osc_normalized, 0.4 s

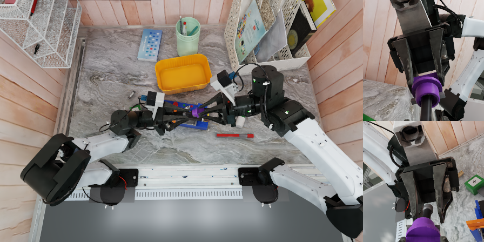R 179 -40 278, -5 96 -26, 87 -9 -48, 27. L 177 11 253, -1 -97 23, -97 7 24, 25. Camera -18 20 808, 30 1 -95, -1 -100 -1

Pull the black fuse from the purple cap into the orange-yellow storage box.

[0.001, 0.000, 0.002, 0.002, -0.004, 0.000, 0.62, -0.002, -0.001, 0.005, -0.005, -0.002, -0.003, 0.97]
